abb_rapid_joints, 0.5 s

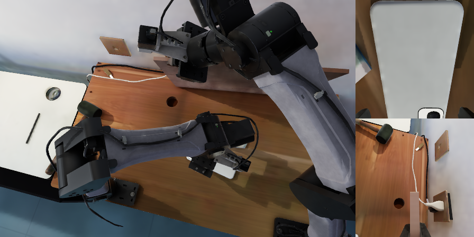R joints 48 124 148 -71 -19 -45, 312 124 310, 18 69 -70, 95 6 30, 9. L joints -61 108 76 -56 1 42, 170 8 39, 1 -2 -100, -97 22 -1, 91. Camera 54 7 712, 30 17 -94, 22 -97 -11
T_ROB_R: MoveAbsJ [48.0,124.0,147.5,-70.6,-19.0,-45.2], vmax, fine, tool0;
T_ROB_R: g_MoveTo 8.9;
T_ROB_L: MoveAbsJ [-61.3,108.3,75.9,-55.9,0.6,41.7], vmax, fine, tool0;
T_ROB_L: g_MoveTo 90.7;

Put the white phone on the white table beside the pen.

T_ROB_R: g_MoveTo 5.6;
T_ROB_L: MoveAbsJ [-61.2,109.6,73.0,-51.8,1.0,41.9], vmax, fine, tool0;
T_ROB_L: g_MoveTo 91.8;
